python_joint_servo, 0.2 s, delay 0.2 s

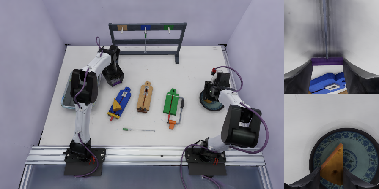R joints -12 85 44 -16 -2 -2, 316 -361 41, 52 -8 -85, -15 -99 0, 41. L joints -14 133 110 -62 -4 -44, 424 176 17, 8 4 -100, 49 -87 0, 55. Camera -148 8 966, 46 1 -89, 0 -100 -1
right.servo_j([-0.206, 1.482, 0.766, -0.284, -0.038, -0.042])
right.gripper.move(0.041)
left.servo_j([-0.248, 2.326, 1.928, -1.084, -0.067, -0.771])
left.gripper.move(0.055)

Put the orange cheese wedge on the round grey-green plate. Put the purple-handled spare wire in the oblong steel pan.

right.servo_j([-0.206, 1.482, 0.766, -0.284, -0.038, -0.038])
right.gripper.move(0.053)
left.gripper.move(0.074)
